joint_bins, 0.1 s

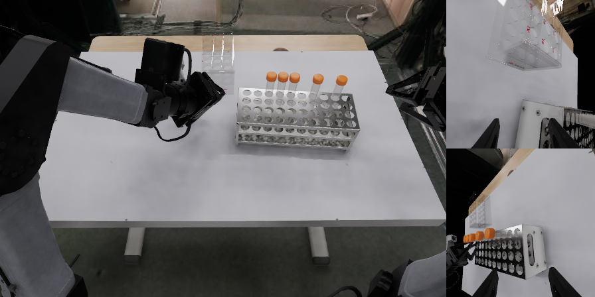R joints -36 93 63 -38 -50 -4, 355 -330 140, 65 48 -60, -11 -72 -69, 55. L joints -20 107 54 13 16 -50, 430 20 61, 59 -52 -61, 12 -70 71, 54. Camera -61 3 570, 58 -1 -82, -1 -100 0

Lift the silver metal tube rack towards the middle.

129 132 124 139 124 134 131 128 131 124 137 130 123 128
